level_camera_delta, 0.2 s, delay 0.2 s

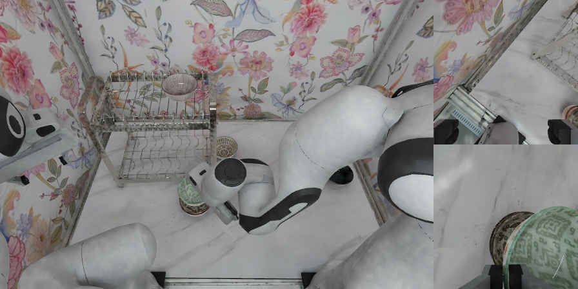R -34 732 373, -24 94 24, -66 -34 67, 5. L -415 494 330, 0 100 0, 77 0 64, 78. Camera 880, 0 77 64, 100 0 0

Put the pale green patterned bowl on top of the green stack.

R497500502500500500495 L500500500
